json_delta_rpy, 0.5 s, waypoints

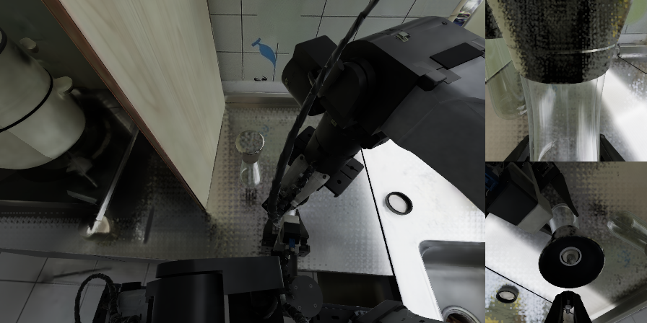R 237 -91 395, 7 4 -100, 66 74 8, 12. L 219 -71 242, 100 -5 -6, -5 -100 0, 55. Camera 61 0 747, 51 7 -86, 8 -100 -3

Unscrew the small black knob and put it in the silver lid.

{"right": {"position": {"x": 10.0, "y": -80.8, "z": -0.4}, "rotation": {"roll": 0.4, "pitch": -0.8, "yaw": -16.9}, "grip": 0.11}, "left": {"position": {"x": -0.1, "y": -0.1, "z": -0.1}, "rotation": {"roll": -0.1, "pitch": 0.0, "yaw": 0.0}, "grip": 0.16}}
